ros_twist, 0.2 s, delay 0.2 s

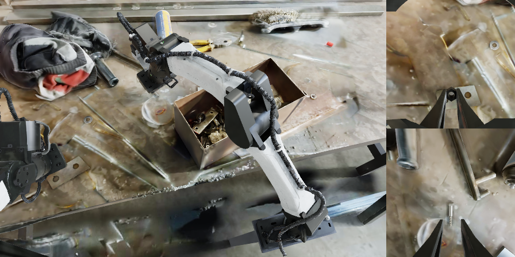R 507 -20 48, 36 17 -92, 45 -89 1, 31. L 309 291 58, 49 13 -86, 26 -97 0, 19. Camera 3 -6 700, 43 -14 -89, -23 -97 4

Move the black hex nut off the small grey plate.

right_twist: {linear: {x: 0.000, y: 0.000, z: 0.000}, angular: {x: 0.00, y: 0.00, z: 0.00}}
right_gripper: {position: 0.031}
left_twist: {linear: {x: 0.041, y: 0.050, z: -0.030}, angular: {x: -0.01, y: 0.02, z: -0.09}}
left_gripper: {position: 0.014}
